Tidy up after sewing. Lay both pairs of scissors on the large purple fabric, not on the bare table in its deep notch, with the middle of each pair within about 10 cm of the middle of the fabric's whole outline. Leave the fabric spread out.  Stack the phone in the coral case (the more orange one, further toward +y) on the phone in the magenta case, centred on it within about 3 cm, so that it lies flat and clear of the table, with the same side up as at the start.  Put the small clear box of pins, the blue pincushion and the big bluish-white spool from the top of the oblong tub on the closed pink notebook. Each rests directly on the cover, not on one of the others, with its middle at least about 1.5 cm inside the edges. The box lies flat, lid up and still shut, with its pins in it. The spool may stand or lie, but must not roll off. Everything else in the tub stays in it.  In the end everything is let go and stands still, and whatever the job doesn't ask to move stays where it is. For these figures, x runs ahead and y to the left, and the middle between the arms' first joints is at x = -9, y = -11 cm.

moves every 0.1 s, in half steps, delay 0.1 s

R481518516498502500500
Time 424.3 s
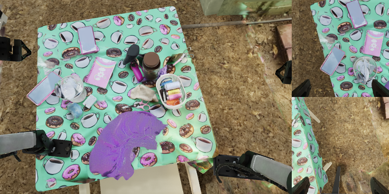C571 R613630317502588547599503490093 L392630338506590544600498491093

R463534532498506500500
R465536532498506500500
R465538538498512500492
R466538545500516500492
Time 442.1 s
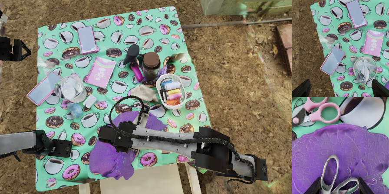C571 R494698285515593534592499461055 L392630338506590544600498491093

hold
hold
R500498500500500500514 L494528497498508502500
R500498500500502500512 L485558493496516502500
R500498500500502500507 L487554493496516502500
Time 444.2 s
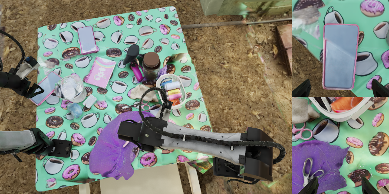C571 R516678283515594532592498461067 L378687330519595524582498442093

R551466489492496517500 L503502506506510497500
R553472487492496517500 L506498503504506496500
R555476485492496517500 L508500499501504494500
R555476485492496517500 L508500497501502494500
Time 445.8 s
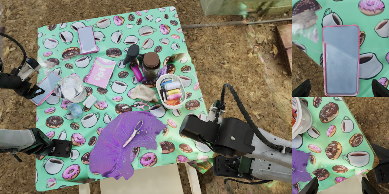C571 R551670279503597526592508461067 L379687331521594526579499439093

R517494488495496507500
R515494490495496507500
R515494490495494507500
R515496490495496507500
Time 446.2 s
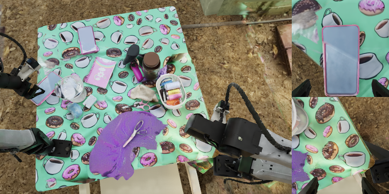C571 R554669278502597525592508461067 L379687331521594526579499439093

R509494491495496507500
R501496492495496507500
R497496492495496507500
R495496492497496506500
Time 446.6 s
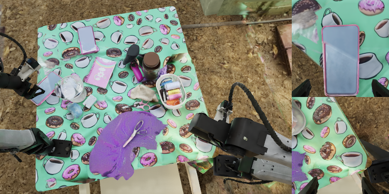C571 R555669278502597524592508461067 L379687331522594526579499439093

R495496492497496506500
R495496494497496506500
R495498494497496506500
R498498496
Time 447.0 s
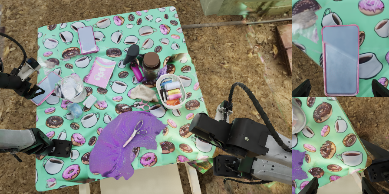C571 R555669277500597524592509462067 L379687331522594526579499439093

hold
hold
hold
hold
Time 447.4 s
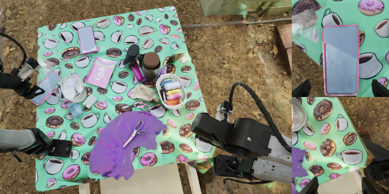C571 R555669277499597522592510463067 L379687331521594526579499439093

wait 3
L505520506
L509536511
L509538511
L508540517
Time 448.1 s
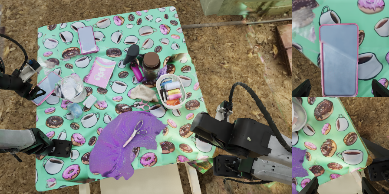C571 R555669277498597522592510463067 L380690330522594525579498439093

L504538522
L506540520
L504536518
L504530516
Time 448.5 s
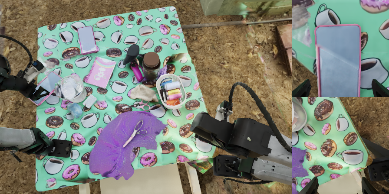C571 R555669277498597523592510463067 L381694332522594526579498439093

L504528516
L503528514
L505528512
L505528512
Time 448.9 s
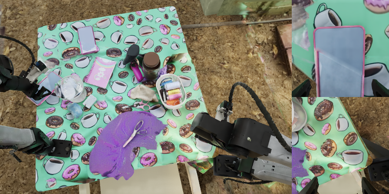C571 R555669277498597523592510463067 L381697333522594526579499439093

L505522510
L503518508
L503514506
L502514504
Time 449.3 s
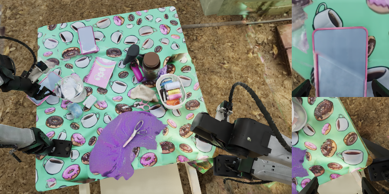C571 R555669277498597523592510463067 L381698334521594527579500439093

L502514502
L504514502
L502512500
L502506502
